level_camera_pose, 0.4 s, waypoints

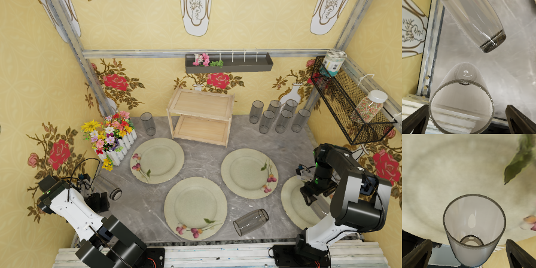R 470 817 325, 12 94 -31, 91 2 41, 90. L -409 757 266, -5 97 23, 96 -2 29, 91. Camera 887, -1 77 64, 100 1 0
R618704331512594469591502541090 L398689317495597523596498529091

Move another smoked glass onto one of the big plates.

R619712329514594469591500541091 L395696319494597524595499530091
